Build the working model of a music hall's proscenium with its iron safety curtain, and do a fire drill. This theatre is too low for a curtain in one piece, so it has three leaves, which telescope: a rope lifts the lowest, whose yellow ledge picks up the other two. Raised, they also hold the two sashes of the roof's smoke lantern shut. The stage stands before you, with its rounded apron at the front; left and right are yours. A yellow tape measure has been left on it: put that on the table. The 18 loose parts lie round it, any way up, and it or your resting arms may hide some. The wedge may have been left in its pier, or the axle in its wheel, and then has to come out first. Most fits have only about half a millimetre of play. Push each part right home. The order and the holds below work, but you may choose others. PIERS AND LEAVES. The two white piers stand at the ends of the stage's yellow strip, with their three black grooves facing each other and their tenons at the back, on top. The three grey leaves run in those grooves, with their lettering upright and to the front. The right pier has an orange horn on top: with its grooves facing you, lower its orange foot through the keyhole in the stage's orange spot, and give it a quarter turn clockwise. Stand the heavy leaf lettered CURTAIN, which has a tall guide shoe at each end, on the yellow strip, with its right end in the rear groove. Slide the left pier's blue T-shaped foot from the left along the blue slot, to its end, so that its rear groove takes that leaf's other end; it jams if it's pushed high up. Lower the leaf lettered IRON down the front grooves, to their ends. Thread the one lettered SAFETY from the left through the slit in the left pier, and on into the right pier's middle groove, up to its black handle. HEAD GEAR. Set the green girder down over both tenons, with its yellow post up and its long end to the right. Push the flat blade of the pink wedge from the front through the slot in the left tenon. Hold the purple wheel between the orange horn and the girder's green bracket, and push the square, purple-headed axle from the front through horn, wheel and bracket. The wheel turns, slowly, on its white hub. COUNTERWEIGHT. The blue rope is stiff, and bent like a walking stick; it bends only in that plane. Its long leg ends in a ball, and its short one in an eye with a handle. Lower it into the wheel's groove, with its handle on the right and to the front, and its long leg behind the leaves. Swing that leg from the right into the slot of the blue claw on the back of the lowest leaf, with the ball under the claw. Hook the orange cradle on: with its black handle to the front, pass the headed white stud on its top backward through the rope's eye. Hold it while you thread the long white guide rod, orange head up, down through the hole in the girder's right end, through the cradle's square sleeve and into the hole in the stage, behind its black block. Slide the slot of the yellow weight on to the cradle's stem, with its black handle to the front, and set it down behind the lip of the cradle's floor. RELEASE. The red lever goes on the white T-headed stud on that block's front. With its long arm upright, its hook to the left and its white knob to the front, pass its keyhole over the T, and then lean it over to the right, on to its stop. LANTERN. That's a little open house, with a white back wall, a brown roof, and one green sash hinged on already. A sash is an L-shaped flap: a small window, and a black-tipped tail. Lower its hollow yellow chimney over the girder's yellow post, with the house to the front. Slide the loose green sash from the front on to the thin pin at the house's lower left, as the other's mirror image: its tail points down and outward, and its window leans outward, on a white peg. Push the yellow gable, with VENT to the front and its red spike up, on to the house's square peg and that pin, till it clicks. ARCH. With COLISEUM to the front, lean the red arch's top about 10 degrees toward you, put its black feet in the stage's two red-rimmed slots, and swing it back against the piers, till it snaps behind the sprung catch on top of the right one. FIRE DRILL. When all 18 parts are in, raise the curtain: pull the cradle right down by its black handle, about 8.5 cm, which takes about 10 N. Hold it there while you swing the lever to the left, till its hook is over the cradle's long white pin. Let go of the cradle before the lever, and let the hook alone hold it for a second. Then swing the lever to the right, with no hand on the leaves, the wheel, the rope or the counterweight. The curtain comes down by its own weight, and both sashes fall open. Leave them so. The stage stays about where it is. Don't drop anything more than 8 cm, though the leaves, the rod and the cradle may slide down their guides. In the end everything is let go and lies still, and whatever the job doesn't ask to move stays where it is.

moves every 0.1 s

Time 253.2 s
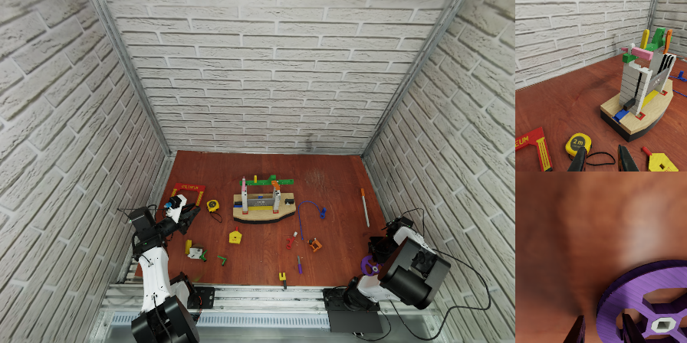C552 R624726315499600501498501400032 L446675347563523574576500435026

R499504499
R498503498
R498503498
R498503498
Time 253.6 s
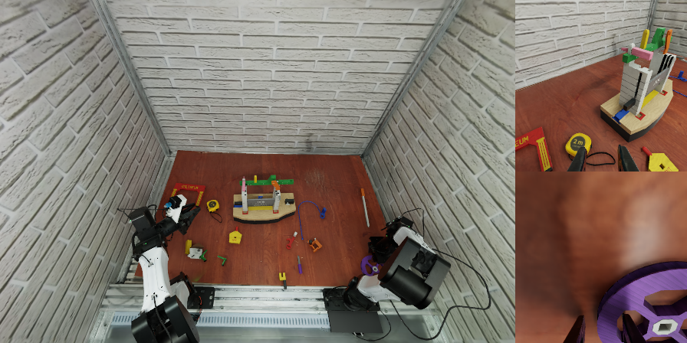C552 R624727315500600502498502400032 L446675347563523574576500435026

R498503499
R499502499
hold
hold
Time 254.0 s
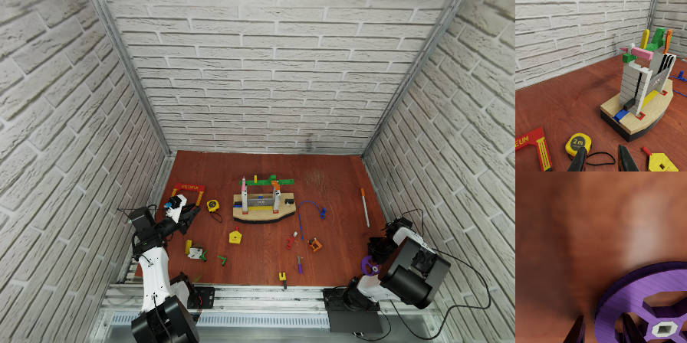C552 R624727314499600501498501400032 L446675347563523574576500435026

hold
R500500500500500500469
R500500500500500500469
R500500500500500500486
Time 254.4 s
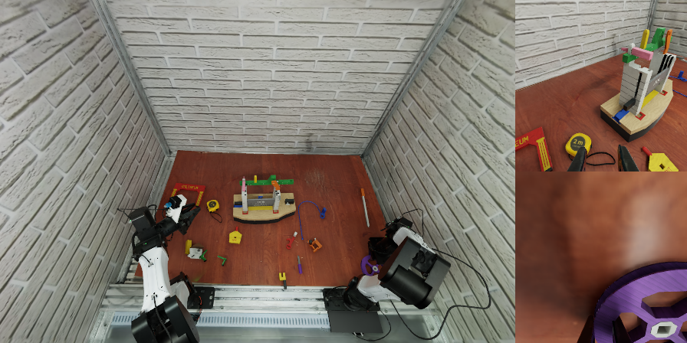C552 R624727315500600501498501400015 L446675347563523574576500435026

R499500500500500500486
R500500500500500500486
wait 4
R493489493496499503490 L510507492491503495500
R487477486493498506490 L520514485482506490500
R485469490494493504490 L530515479474510487500
R489463499497488500490 L537512476470513486500
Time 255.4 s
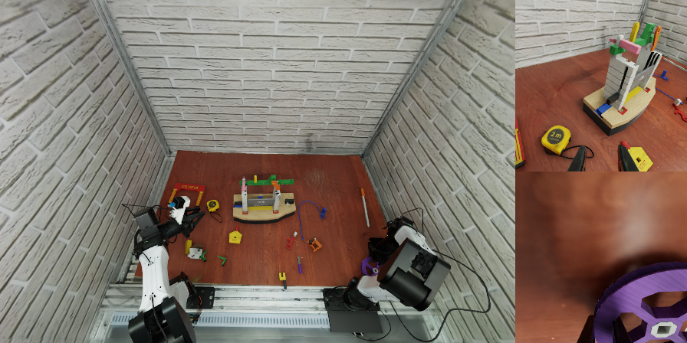C552 R621723312496600496501496400015 L452678344570528565571483431026

R484467507500478498490 L540507473467516487500
R479472511500472497490 L541506471464517488500
R471478514500465497490 L539505471463518491500
R468479516501461497490 L538504472463518494500
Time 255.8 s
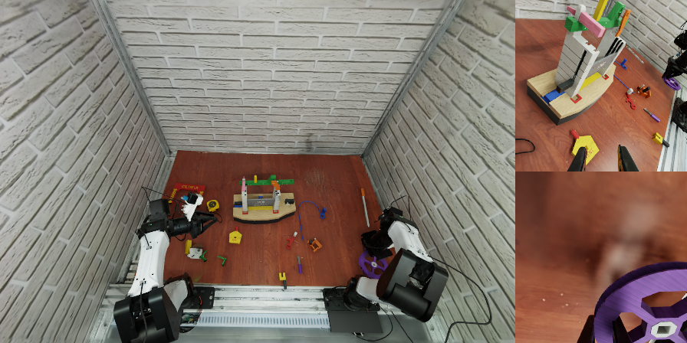C552 R614716316499600495532496405015 L465679337585537538553452430026

R466481518502459497490 L536504475465518497500
R466482519503458496490 L535504477466518499500
R465483519504458496490 L531504481470516500500
R465483519505458495490 L529505485473514501500
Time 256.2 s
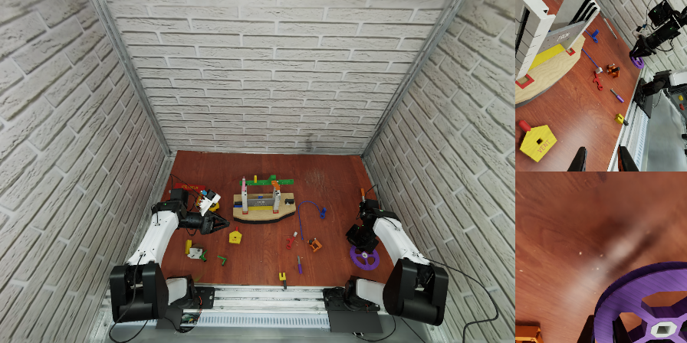C552 R601714321504600497571495429015 L477681333590542507537432437026

R465483518506459495490 L526505492479511502500
R465483518506458494490 L525504500484508502500
R465482518507458494490 L524505501490504502500
R465482519508458493490 L524507500496502501500
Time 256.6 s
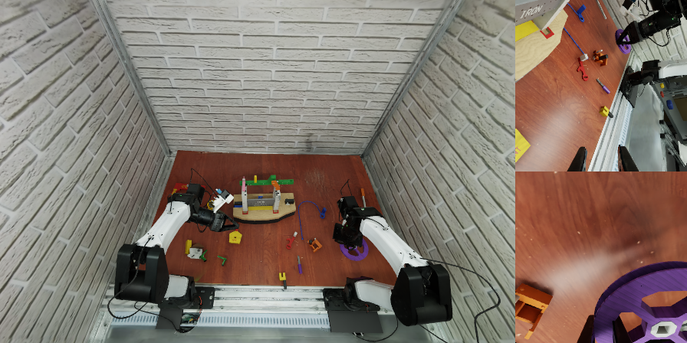C552 R589711325509600503595493468015 L486682331590544491531424443026

R464481518509459493490 L521509496498501501500
R464481519510459493490 L517511491497501501500
R463481518511459492490 L509507494
R462481518511459492490 L503504498
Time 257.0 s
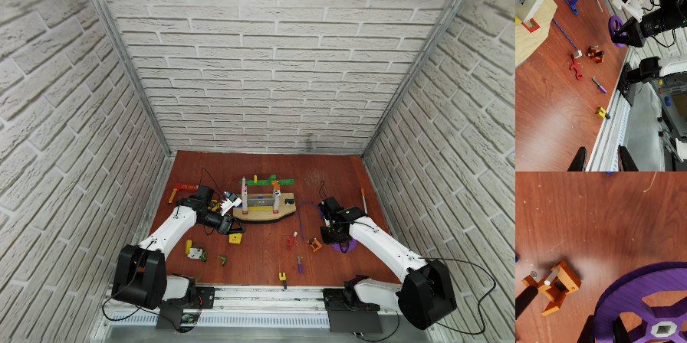C552 R579709327512599511599487507015 L491685329589544487530423444026

R458481518512459492490 L500502500
R456480518513460492490 L499503498
R450482516515461493490 L499503498
R445482514517462495490 L499503497
